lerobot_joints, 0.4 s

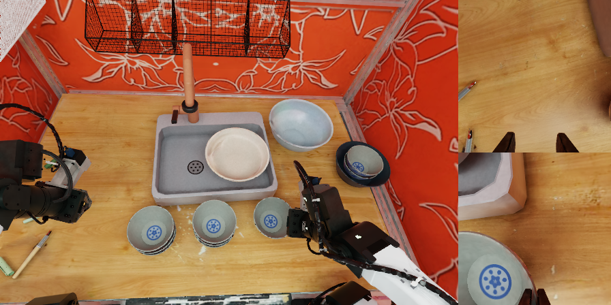R joints 23 52 29 -35 5 26, 221 -223 77, 51 13 -85, -3 -98 -17, 5. L joints 5 63 52 -58 7 19, 239 306 145, 37 -10 -92, -25 -97 0, 34. Camera 0 0 717, 56 -7 -83, -3 -100 7
{"right_j1.pos": 23.3, "right_j2.pos": 52.4, "right_j3.pos": 28.8, "right_j4.pos": -34.7, "right_j5.pos": 5.1, "right_j6.pos": 26.4, "right_grip.pos": 6, "left_j1.pos": 5.2, "left_j2.pos": 62.7, "left_j3.pos": 51.9, "left_j4.pos": -57.9, "left_j5.pos": 7.3, "left_j6.pos": 18.6, "left_grip.pos": 37}

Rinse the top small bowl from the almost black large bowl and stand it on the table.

{"right_j1.pos": 21.6, "right_j2.pos": 53.5, "right_j3.pos": 26.3, "right_j4.pos": -33.7, "right_j5.pos": 3.3, "right_j6.pos": 26.1, "right_grip.pos": 0, "left_j1.pos": 5.2, "left_j2.pos": 62.7, "left_j3.pos": 51.9, "left_j4.pos": -57.9, "left_j5.pos": 7.3, "left_j6.pos": 18.6, "left_grip.pos": 37}
